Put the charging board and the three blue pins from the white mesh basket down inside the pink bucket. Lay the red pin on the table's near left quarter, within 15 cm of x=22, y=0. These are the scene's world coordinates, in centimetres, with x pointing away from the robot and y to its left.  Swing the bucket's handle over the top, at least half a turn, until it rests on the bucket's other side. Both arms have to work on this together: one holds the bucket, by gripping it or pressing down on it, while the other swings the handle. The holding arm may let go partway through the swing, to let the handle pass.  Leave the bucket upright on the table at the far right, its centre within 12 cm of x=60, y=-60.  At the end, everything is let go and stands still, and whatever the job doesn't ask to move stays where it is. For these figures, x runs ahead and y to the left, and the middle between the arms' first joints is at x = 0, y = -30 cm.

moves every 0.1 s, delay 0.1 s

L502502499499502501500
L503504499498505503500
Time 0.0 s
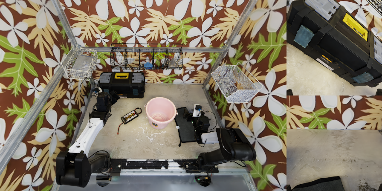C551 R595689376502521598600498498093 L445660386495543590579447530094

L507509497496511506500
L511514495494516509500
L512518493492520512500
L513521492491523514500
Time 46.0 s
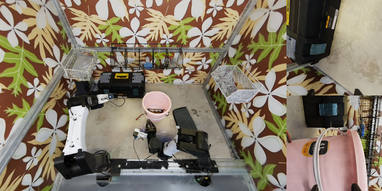C551 R512684349490502599502400503033 L436651371513576564520561423044

hold
hold
R501497501497498498512
R502492501495497497512
R506483503489493494507
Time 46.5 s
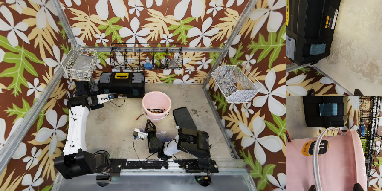C551 R512683348489503599501400503041 L436651371513576564520561423044

R507480504484490491500
R509486505478488487500
R510495505474489484500
R507506504470490482500
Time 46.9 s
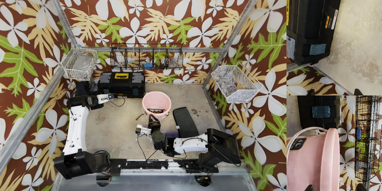C551 R515668349482513597501401513045 L436651371513576564520561423044

R508513501468491482500
R511517499466493483500
R514517497465495485500
R516516496465498488500
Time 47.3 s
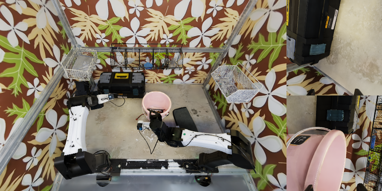C551 R516664352477539589489408537045 L436651371513576564520561423044

R517515494465501490500
R516518493465503491500
R515522493464504491500
R516524492464506491500
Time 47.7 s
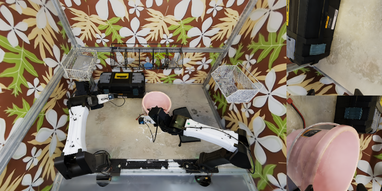C551 R519661353480562575486422561045 L436651371513576564520561423044

R517521491464507492500
R516520489465509493500
R517520488466510493500
R517520487466511493500
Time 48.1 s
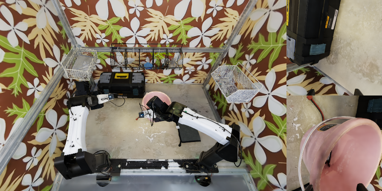C551 R521662355486582556489442581045 L436651371513576564520561423044

R517519487466512493500
R516517487469511494500
R515516486473510495500
R513514484480506495500
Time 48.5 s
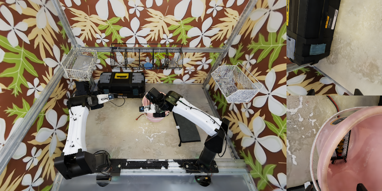C551 R524664356493593536497464593045 L436651371513576564520561423044

R510512486485504496500
R507510489489503496500
R505509493492502497500
R504508495493502497500
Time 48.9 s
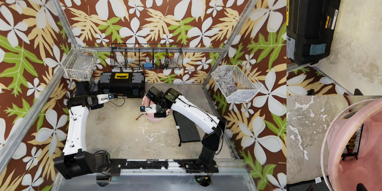C551 R526665353496596527499473596045 L436651371513576564520561423044

R504508496493502498500
R503507497494502498500
R503505498496501499500
R502502498
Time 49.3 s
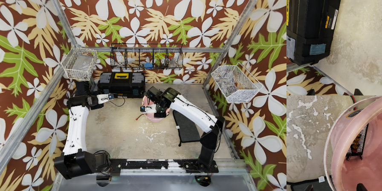C551 R526667352498597522500478597045 L436651371513576564520561423044

R500500499
R500499500
hold
hold
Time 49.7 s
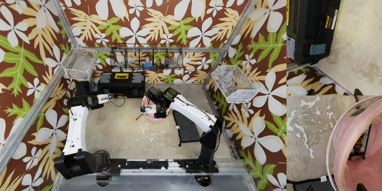C551 R527667352498598521500479598045 L436651371513576564520561423044

R500503501500500499500
R500508502
R500515503499500497500
R501520504498500496500
R501523505497500496500
R501522505498500497500
R500519504
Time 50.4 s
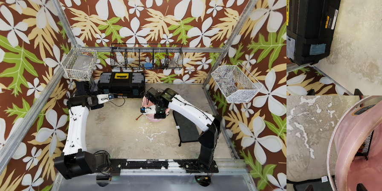C551 R527671352501598519501481598045 L436651371513576564520561423044

R499516503
R499515503
R499512503
R499512502
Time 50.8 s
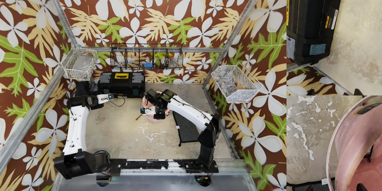C551 R527675353502598518501482598045 L436651371513576564520561423044

R499511502
R500510501
R500508501
R500505501
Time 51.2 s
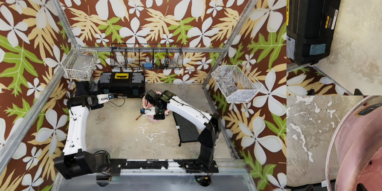C551 R527677354501598518501482598045 L436651371513576564520561423044

R500505501
R501505500
R501505500
R501504500
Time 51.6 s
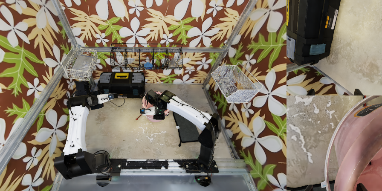C551 R527677354501598518501482598045 L436651371513576564520561423045

hold
hold
hold
hold
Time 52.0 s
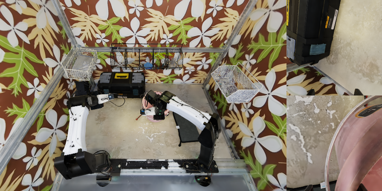C551 R527678354501598518500482598045 L436651371513576564520561423045

R500500499500500499460
R500500500500500499460
R500500499500500499475
R500500499500500500485
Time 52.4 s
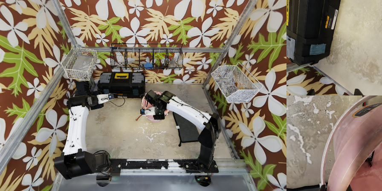C551 R527678354501598519500481598016 L436651371513576564520561423045

R500500499500501500485
R500500499500500500485
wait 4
R501497500
R501493500501501500490
R501485500502500500490
R501477501504500500490
R505471506505501500490
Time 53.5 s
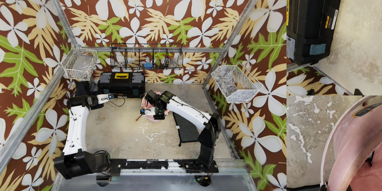C551 R527678353502598517500483598016 L436651371513576564520561423045

R505468514507501501490
R510471525509501502490
R515476531509500502490
R524483538508500501490
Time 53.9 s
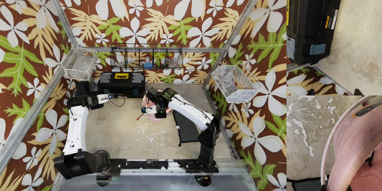C551 R529672354502598517500483598016 L436651371513576564520561423045

R526484542507500501490
R525484544508499502490
R522484544508498502490
R521486543507497502490
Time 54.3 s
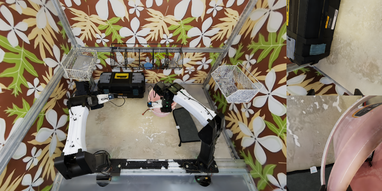C551 R540671364504598518503482598016 L436651371513576564520561423045

R520485544507496503490
R521485544507496503490
R522485543507496503490
R523485541507496502490
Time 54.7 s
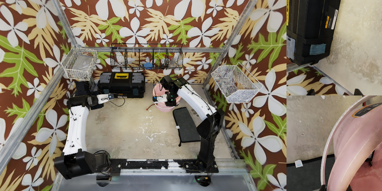C551 R548671375504598518503482598016 L436651371513576564520561423045

R523486540507496502490
R525486537507496502490
R527486535507497502490
R530486531507497502490
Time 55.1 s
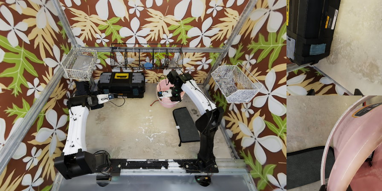C551 R558670385503598518502482598016 L436651371513576564520561423045

R531486528507497502490
R533487523507497502490
R534487521507496502490
R536488519507496502490
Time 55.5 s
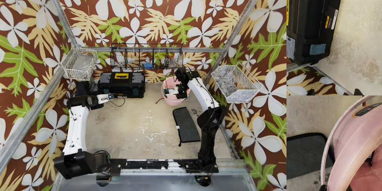C551 R570670390503598518503482598016 L436651371513576564520561423045

R537488518507496502490
R538489517507496502490
R537489516507496501490
R532492515507496501490
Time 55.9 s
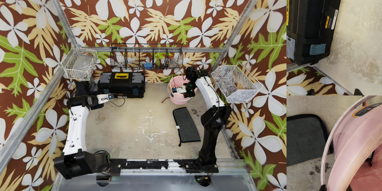C551 R583670392503598517503483598016 L436651371513576564520561423045

R528494515506496501490
R519498514506496502490
R513501514505497502490
R506506514505497502490
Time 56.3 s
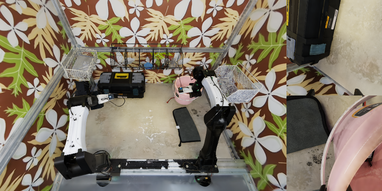C551 R593671392503599516503484599016 L436651371513576564520561423045

R500507514505497502490
R498505514505497502490
R498502515506498502490
R499500516507499502490
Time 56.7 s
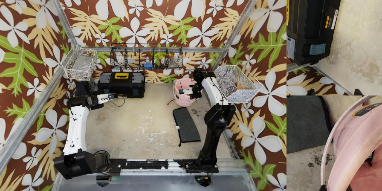C551 R594676392503599513501487599016 L436651371513576564520561423045

R499502515506499502490
R499502514506499502490
R499503512505499502490
R499505511504499501490
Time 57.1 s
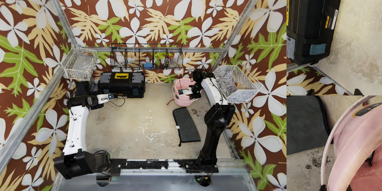C551 R594677393502599514501486599016 L436651371513576564520561423045

R500503509503499501490
R500502508503499501490
R500502508503499501490
R500502508503499501490
R500502508503499501490
R500502508503499501490
R499502508503499501490
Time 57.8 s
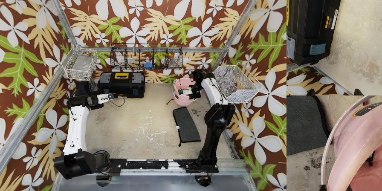C551 R594678394501599515501485599016 L436651371513576564520561423045

R499502508
R499502508
R499502508503500500525
R499502508503500501525
R499502507502500501520
